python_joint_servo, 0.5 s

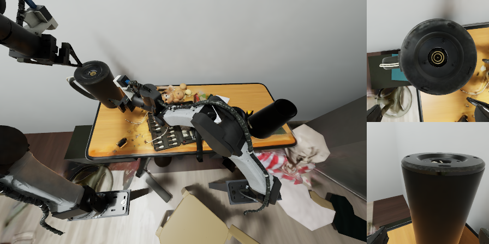R joints 49 143 96 48 -14 -1, 417 239 142, 46 89 1, 89 -46 2, 93. L joints 10 113 133 -86 6 15, 428 354 278, 41 -4 -91, -12 -99 -1, 93. Camera 55 4 562, 44 -7 -90, -8 -100 4
right.servo_j([0.858, 2.499, 1.680, 0.829, -0.236, -0.012])
right.gripper.move(0.093)
left.servo_j([0.169, 1.978, 2.316, -1.501, 0.107, 0.265])
left.gripper.move(0.093)

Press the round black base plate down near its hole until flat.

right.servo_j([0.843, 2.466, 1.611, 0.804, -0.233, -0.009])
left.servo_j([0.192, 1.926, 2.285, -1.529, 0.128, 0.297])
